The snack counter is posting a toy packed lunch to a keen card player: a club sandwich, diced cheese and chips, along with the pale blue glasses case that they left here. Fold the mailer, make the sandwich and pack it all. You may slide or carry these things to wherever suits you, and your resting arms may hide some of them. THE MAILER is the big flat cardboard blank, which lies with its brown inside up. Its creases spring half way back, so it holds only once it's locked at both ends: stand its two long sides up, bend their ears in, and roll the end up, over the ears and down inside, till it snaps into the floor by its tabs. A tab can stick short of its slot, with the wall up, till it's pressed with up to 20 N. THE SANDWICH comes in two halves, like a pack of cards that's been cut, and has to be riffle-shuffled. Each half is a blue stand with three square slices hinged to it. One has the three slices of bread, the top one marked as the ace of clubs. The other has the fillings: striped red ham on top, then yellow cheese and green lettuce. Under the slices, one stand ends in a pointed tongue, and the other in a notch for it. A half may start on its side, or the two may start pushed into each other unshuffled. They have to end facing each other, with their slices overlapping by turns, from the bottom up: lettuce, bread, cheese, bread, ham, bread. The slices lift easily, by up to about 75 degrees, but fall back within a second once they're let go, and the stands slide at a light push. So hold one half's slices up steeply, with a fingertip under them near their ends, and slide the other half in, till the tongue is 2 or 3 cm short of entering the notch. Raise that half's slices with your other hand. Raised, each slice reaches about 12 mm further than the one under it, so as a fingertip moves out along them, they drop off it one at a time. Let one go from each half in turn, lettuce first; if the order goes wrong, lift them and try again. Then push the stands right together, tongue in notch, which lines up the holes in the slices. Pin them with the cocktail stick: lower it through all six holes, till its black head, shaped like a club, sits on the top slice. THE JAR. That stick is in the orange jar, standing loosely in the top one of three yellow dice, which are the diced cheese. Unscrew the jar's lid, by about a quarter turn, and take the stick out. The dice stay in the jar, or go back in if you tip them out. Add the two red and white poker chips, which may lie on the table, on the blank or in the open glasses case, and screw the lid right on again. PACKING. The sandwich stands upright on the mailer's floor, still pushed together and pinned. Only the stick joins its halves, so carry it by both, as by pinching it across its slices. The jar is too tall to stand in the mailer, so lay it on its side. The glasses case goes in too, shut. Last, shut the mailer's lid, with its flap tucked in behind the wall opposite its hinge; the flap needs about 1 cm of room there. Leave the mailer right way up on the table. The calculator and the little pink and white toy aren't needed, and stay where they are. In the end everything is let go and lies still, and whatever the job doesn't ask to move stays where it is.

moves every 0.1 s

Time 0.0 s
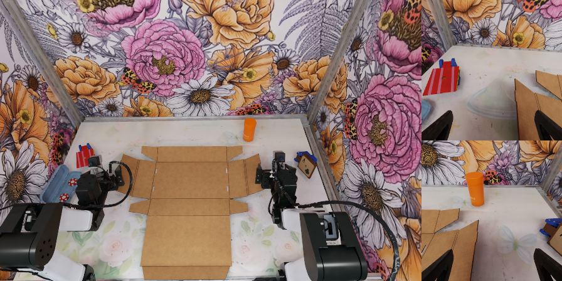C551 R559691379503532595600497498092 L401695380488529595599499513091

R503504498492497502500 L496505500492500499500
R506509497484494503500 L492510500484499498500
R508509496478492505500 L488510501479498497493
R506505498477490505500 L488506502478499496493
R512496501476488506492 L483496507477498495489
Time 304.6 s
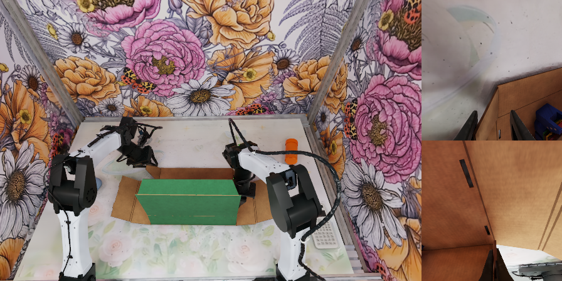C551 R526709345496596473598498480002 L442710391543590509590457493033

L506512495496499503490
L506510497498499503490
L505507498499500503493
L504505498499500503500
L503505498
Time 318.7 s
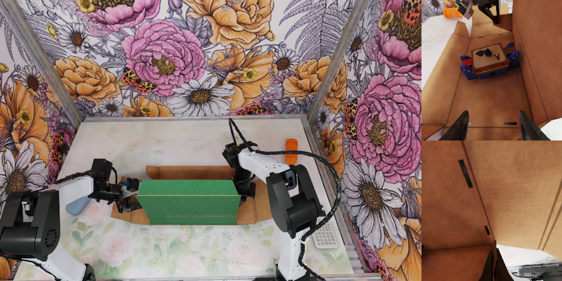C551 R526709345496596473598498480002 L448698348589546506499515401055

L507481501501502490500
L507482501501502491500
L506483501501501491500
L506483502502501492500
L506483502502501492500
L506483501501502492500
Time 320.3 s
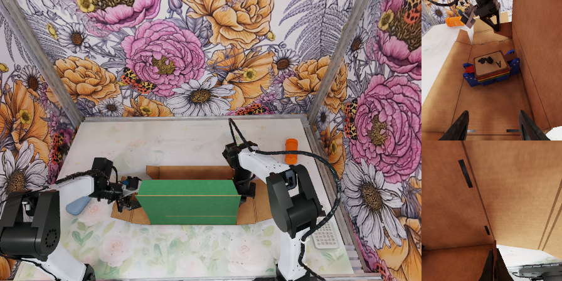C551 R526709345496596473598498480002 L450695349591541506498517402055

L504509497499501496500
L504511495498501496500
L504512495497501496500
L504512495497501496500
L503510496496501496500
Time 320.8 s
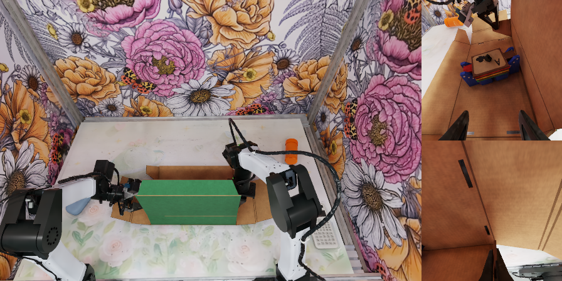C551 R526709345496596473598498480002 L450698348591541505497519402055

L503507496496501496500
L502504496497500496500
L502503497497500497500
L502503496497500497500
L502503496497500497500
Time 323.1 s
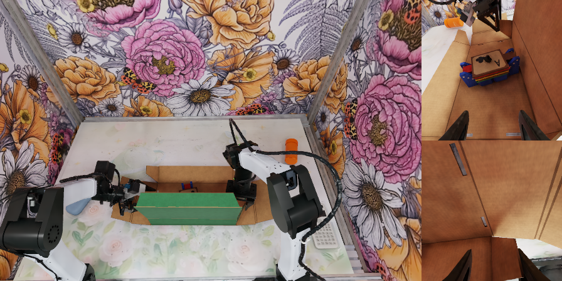C551 R528706343496595470598497480049 L451699348592539505497518402055

R520458529511498504500 L501504496497500498500
R517464541519496507500 L501504497497500498500
R512483544523492509500 L501504497497500498500
R506495549525490510500 L501504496497500498500
R503501556529489511500 L501504497497500498500
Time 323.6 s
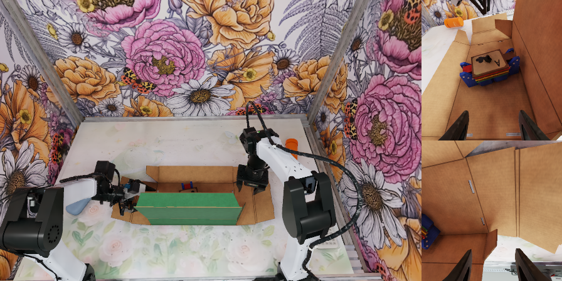C551 R534695354487598487598510482049 L451699348592539505497518402055

R502503557531489512500 L501504497497500498500
R502501558532489512500 L501504497497500498500
R502499560533489513500 L501504497497500498500
R502496563534488513500 L501504496497500498500
R502494563535488513500 L501504497497500498500
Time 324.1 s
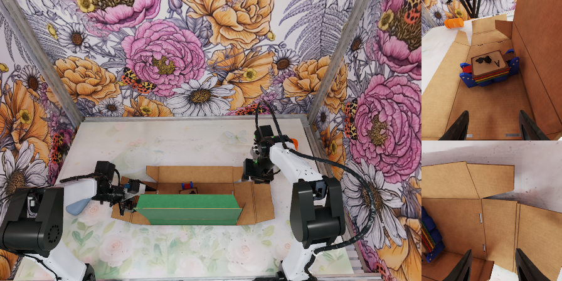C551 R538698366473596511596528495049 L451698348592539505498518402055

R503492562536488512500 L501504497
R503491559535488511500 L501504498
R502489551531490509500 L500505498
R502489546528491507500 L500505498
R502491541525492506500 L500504498
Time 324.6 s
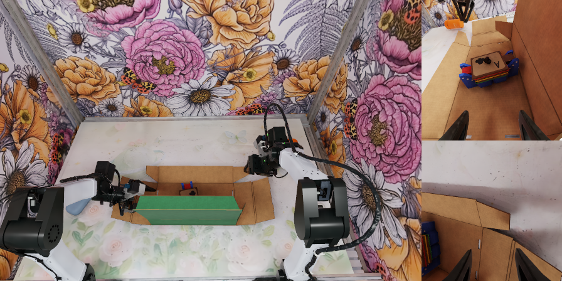C551 R540699378460586531592539511049 L451698348592538504498517401055

R503493537522493505500 L500505498
R504495535520494504500 L500505498
R502496531517495503500 L500505498
R501500523512496501500 L500505498
R501503517508497500500 L500505498
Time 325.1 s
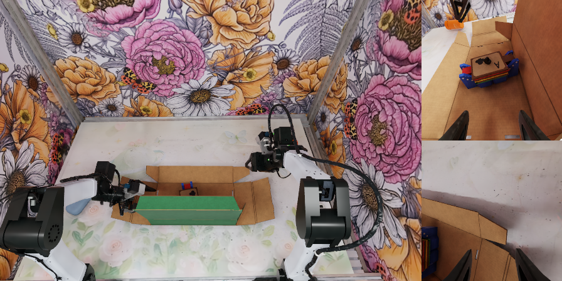C551 R541697382455580539589541519049 L451698348593537504498517401055

R501506512505498499500 L500505498
R502508510503498499500 L500505498
R502508510503499499500 L499505499
R502507511504499499500 L499505499
R502506513505499499500 L499505499
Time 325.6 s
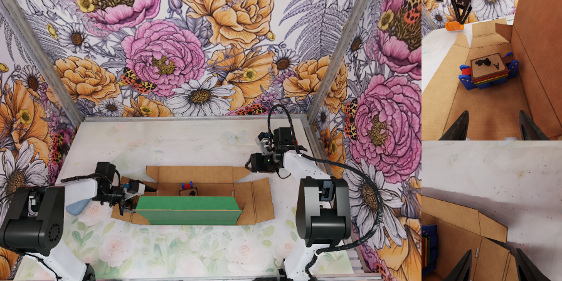C551 R541698381455581537589541520049 L451698348593536504498516401055

R502506514505499499500 L499505499
R502505514505499499500 L499505499
R502505514505499499500 L499505499
R502505515505499499500 L499505499
R502505515505499499500 L499505499
R502504515505499499500 L499505499
R502504515506499499500 L499505499
R502504516506499499500 L499504499
R502503516506499499500 L499504499
R502503516506499499500 L499504499
R502516519504498500500 L499504499
R501528523503498500500 L499504499
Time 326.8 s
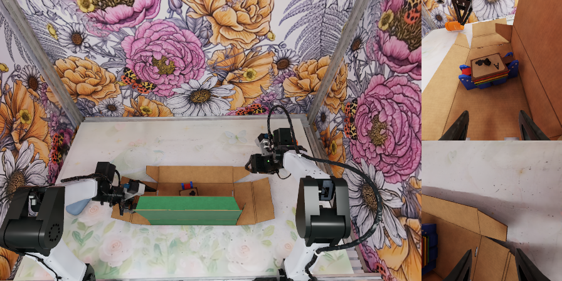C551 R541700381455582535589541519049 L451698348593536504498516401055

R501539525501497500500 L499504499
R501540527501497500500 L499504499
R494524525504497499500 L499504499
R487508524508498499500 L499504499
R481495517506498497500 L499504499
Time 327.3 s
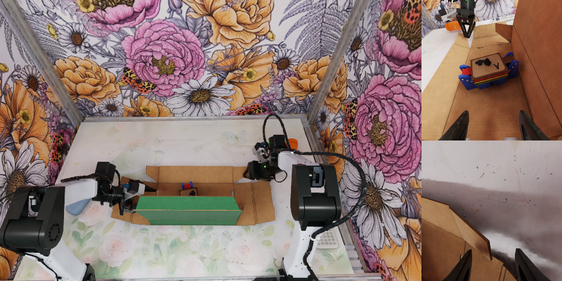C551 R540714380454585525589543516049 L451698348593536504498516401055

R476491508501499495500 L499504499
R478486500494498491496 L499504499
R483480497489498489500 L499504499
R488481505488496489490 L499504499
R488490509486495491490 L499504499
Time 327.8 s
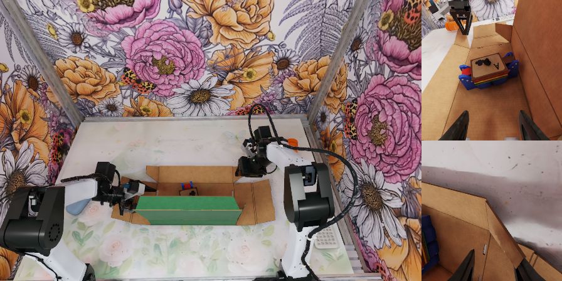C551 R531706378460591512591539516041 L451698348593536504498516401055

R491506511487495493490 L499504499
R494516509488495494490 L499504499
R497516508492495495490 L499504499
R497512513495495496490 L499504499
R496510515498495497492 L499504499
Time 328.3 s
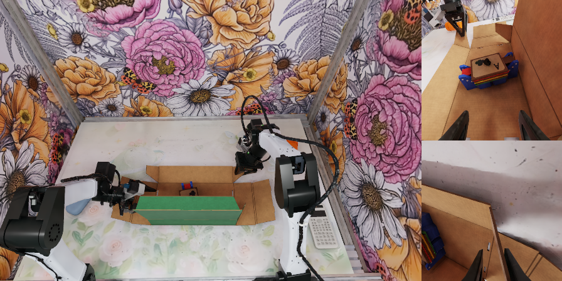C551 R529707379463593495592537512023 L451698348593536504498516401055

R495510518502495498500 L499504499
R495510518505496498500 L499504499
R496509517506496499500 L499504499
R497508518507497499500 L499504499
R497508518507497499500 L499504499
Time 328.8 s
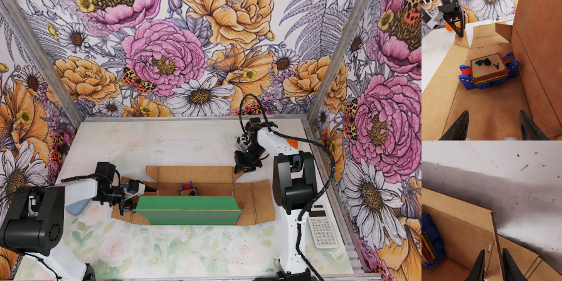C551 R529707380463593494592537514021 L451698348593536504498516401055

R497509517506497499500 L499504499
R497509516506497499500 L499504499
R497509516506497499500 L499504499
R497509516506497499500 L499504499
R497509516506497499500 L499504499
R497509516506497499500 L499504499
R497508516506498499500 L499504499
R497509516506498499500 L499504499
R497508515505498499500 L499504499
R498508514505498498500 L499504499
R498507513504498498500 L499504499
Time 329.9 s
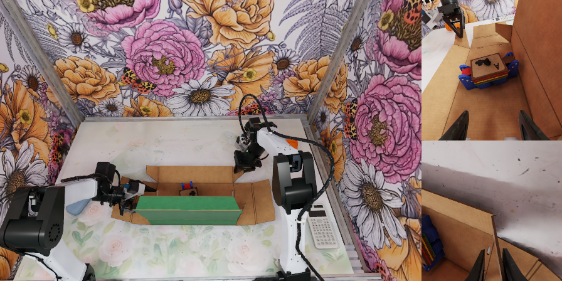C551 R528708381463593495592537515021 L451698348593536504498516401055

R498506513504498498500 L499504499
R498506513504498499500 L499504499
R499506512504498499500 L499504499
R499507511504498499500 L499504499
R499507511504499499500 L499504499
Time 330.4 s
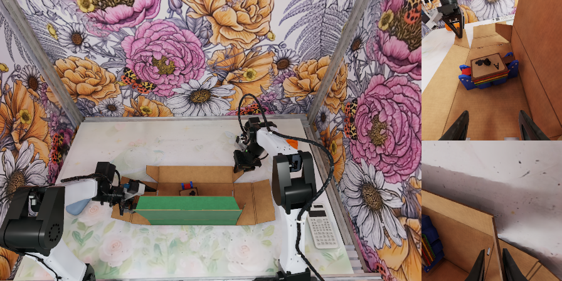C551 R528708382463593495592537516021 L451698348593536504498516401055

R499507511504499499500 L499504499
R499507511504499499500 L499504499
R499507511504499499500 L499504499
R499507511503499499500 L499504499
R499507511503499499500 L499504499
R499506509503499499500 L499504499
R499504509503499499500 L499504499
R499502510504499499500 L499504499
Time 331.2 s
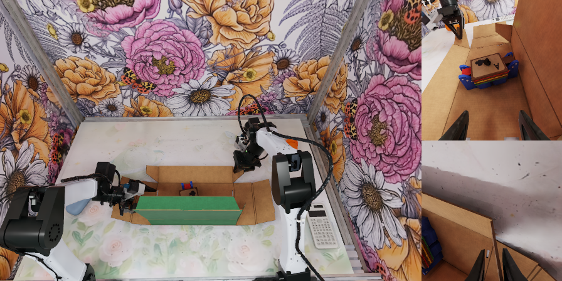C551 R528709382463593495592537516021 L451698348593536504498516401055

R499503509504499499500 L499504499
R499503509504499499500 L499504499
R499503509503499499500 L499504499
R500503508503499499500 L499504499
R500503507503499499500 L499504499
R499503507503499499500 L499504499
R500502507503499499500 L499504499
R499503507503499499500 L499504499
R500503507503499499500 L499504499
R500503507503499499500 L499504499
R499503507502499499500 L499504499
R500503507502499499500 L499504499
R500503507503499499500 L499504499
R500502507503499499500 L499504499
R499503507502499499500 L499504499
R500503507 L499504499
R500503507502499499500 L499504499
R500502507503499499500 L499504499
R500502507502499499500 L499504499
R499503507502499499500 L499504499
R499503507502499499500 L499504499
R500503507503499499500 L499504499
R500503507502499499500 L499504499
R500503507 L499504499
R500503507 L499504499
R500503507502499499500 L499504499
R500503507 L499504499
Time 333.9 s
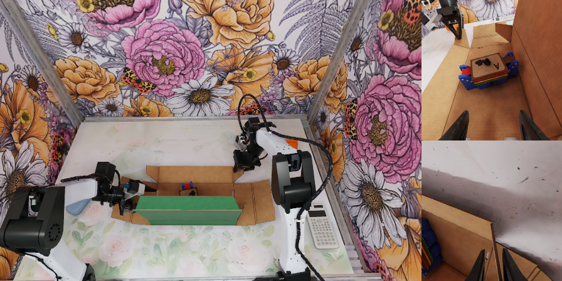C551 R528709383464593496592537516021 L451698348593536504498516401055

R499502506 L499504499
R499502504 L499504499
R499500503 L499504499
R499500503 L499504499
R499500503 L499504499
R499500503 L499504499
R499500503 L499504499
R499500503 L499504499
R499500503 L499504499
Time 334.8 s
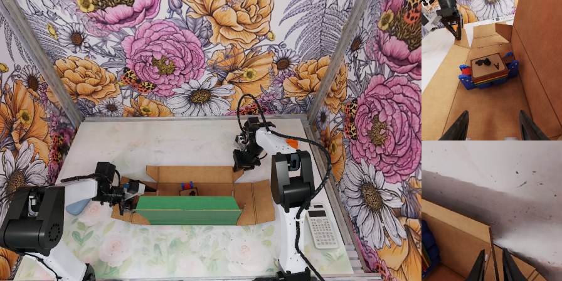C551 R528710384464593497592536517021 L451698348593536504498516401055

L499504499
L499504499
L499504499
R500500500501500500495 L499504499
R500500500501500500495 L499504499
R500500499500500500491 L499504499
